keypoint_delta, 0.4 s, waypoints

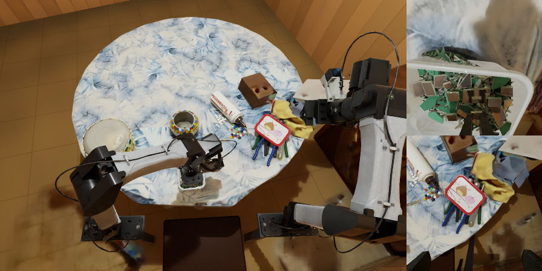R 355 564 368, -4 89 46, 100 2 5, 92. L -28 804 250, -2 100 -1, 24 0 -97, 9. Camera 867, 2 89 46, 100 -2 0

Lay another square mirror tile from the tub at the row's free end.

R500500500 L493476507502500504504500495
